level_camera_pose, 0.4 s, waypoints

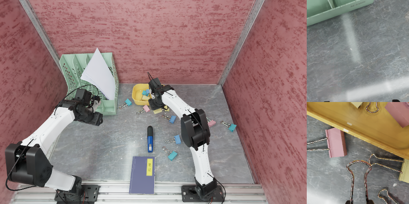R 16 784 577, -14 93 34, 92 0 38, 15. L -313 740 447, 8 95 31, 97 -1 -24, 60. Camera 886, 0 79 61, 100 0 0
R504696394486593534592500538015 L422685362508595531597499476060

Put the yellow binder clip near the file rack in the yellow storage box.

R506685399482588544592500539000
